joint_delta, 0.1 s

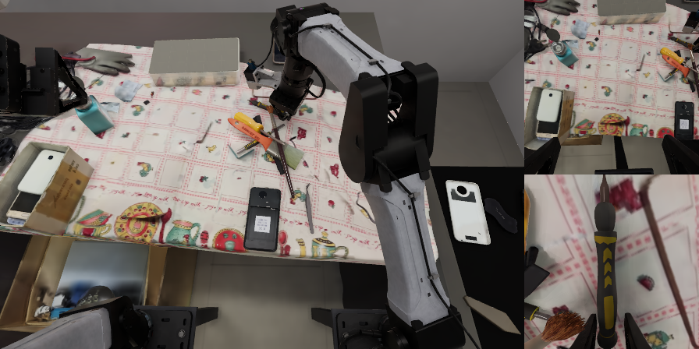R joints 19 148 134 -71 -5 -43, 483 -47 17, 5 11 -99, 88 -47 -1, 27. L joints 14 76 98 -84 7 12, 273 273 307, 47 -1 -88, -1 -100 0, 95. Camera 56 -3 551, 43 2 -90, 2 -100 -1

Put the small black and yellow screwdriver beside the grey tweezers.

R501502497503505502499
